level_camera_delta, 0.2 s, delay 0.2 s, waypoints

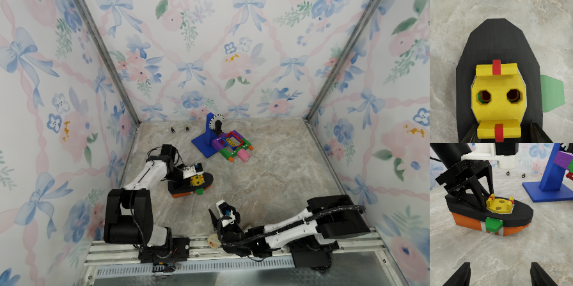R 14 732 242, -50 26 83, 85 0 52, 55. L -111 770 377, 47 87 13, 25 1 -97, 45. Camera 859, 1 78 62, 100 -1 0

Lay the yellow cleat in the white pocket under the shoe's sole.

R500500501500500500501 L498501499499500501501
